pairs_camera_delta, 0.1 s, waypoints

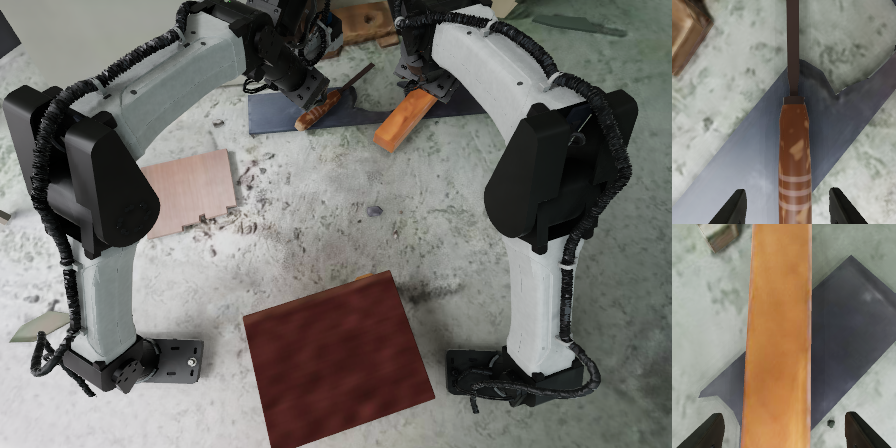R 194 -289 616, 38 -17 91, 79 57 -22, 71. L -46 -261 607, 33 -8 94, 71 68 -19, 50. Camera 597, -1 -27 -96

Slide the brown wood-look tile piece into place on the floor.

R: position x=-14 y=+15 z=-28 rotation rx=-4.5 ry=-4.4 rz=-13.3 grip=+1 | L: position x=-65 y=+32 z=-25 rotation rx=-2.5 ry=-1.4 rz=+5.8 grip=-1
